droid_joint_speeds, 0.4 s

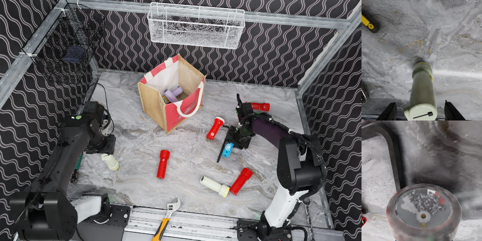R joints 14 110 71 -44 -10 35, 351 -185 25, 7 21 -98, -33 -92 -22, 33. L joints 5 70 57 -70 0 1, 210 325 137, 12 2 -99, 9 -100 -1, 53. Camera -85 20 884, 53 4 -85, 11 -99 2

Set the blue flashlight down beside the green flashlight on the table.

[0.01, -0.01, 0.03, -0.05, 0.01, -0.01, 0.87, -0.65, -0.16, 0.04, -0.04, -0.23, -0.06, 0.42]
